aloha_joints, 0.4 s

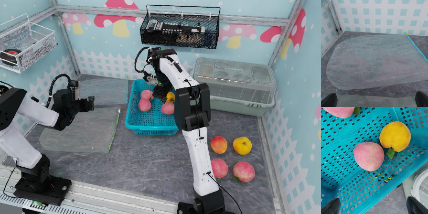R joints 30 131 132 -76 15 -40, 452 -94 164, 34 -10 -94, 87 -36 35, 83. L joints -3 87 23 46 -11 -4, 395 317 119, 94 15 -31, 15 -99 -1, 94. Camera -242 -194 744, 71 14 -69, 19 -98 0
[-0.057, 1.519, 0.399, 0.801, -0.196, -0.065, 1.00, 0.526, 2.281, 2.304, -1.334, 0.260, -0.697, 0.88]

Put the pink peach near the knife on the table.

[-0.057, 1.519, 0.399, 0.801, -0.196, -0.065, 1.00, 0.542, 2.389, 2.387, -1.380, 0.280, -0.754, 0.90]
